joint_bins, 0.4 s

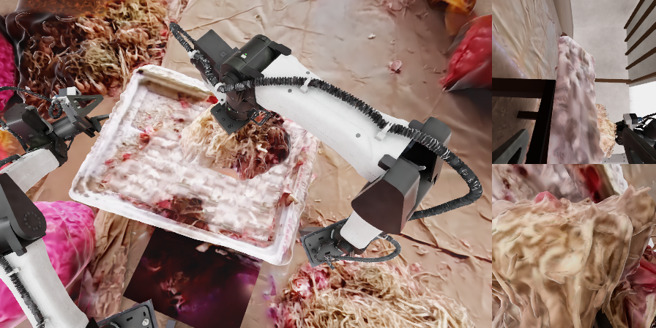R joints 26 110 99 -70 2 7, 362 -139 490, 16 4 -99, 33 -94 2, 24. L joints 4 159 108 30 77 -70, 580 182 371, 27 -96 -8, 2 -7 100, 93. Camera 131 -56 1015, 22 -13 -97, -36 -93 4

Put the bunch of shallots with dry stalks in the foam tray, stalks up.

150 136 129 135 129 130 0 128 128 128 128 128 128 255
